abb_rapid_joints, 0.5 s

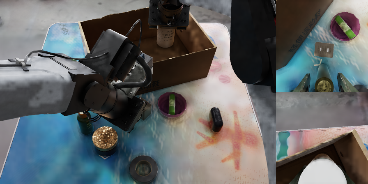R joints 21 133 111 -33 15 20, 559 -58 78, 60 -5 -80, -7 -100 1, 50. L joints -36 79 41 -22 0 0, 260 42 63, 40 -29 -87, -58 -81 0, 48. Camera -81 21 554, 63 0 -78, 1 -100 0
T_ROB_R: MoveAbsJ [21.2,133.1,110.7,-33.4,15.2,20.4], vmax, fine, tool0;
T_ROB_R: g_MoveTo 50.2;
T_ROB_L: MoveAbsJ [-36.1,79.2,41.3,-22.4,0.1,-0.1], vmax, fine, tool0;
T_ROB_L: g_MoveTo 48.0;

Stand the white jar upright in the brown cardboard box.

T_ROB_R: MoveAbsJ [21.2,132.9,110.7,-33.4,14.9,20.1], vmax, fine, tool0;
T_ROB_R: g_MoveTo 38.7;
T_ROB_L: MoveAbsJ [-36.1,79.3,41.3,-22.4,0.1,-0.1], vmax, fine, tool0;
T_ROB_L: g_MoveTo 43.8;
